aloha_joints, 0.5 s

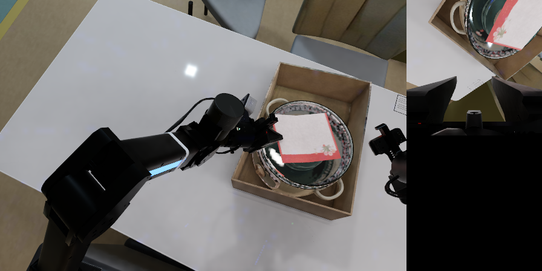R joints -8 100 86 -51 0 35, 417 -313 305, 36 -2 -93, 67 70 24, 59. L joints -28 122 69 27 34 -75, 431 -99 243, 37 -82 -43, -21 38 -90, 2. Camera 147 -7 919, 33 11 -94, 31 -95 0
[-0.496, 2.132, 1.200, 0.469, 0.596, -1.312, 0.02, -0.132, 1.740, 1.505, -0.885, -0.006, 0.615, 0.70]

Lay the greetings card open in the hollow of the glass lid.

[-0.550, 2.272, 1.292, 0.551, 0.508, -1.354, 0.00, -0.132, 1.740, 1.505, -0.885, -0.006, 0.615, 0.71]
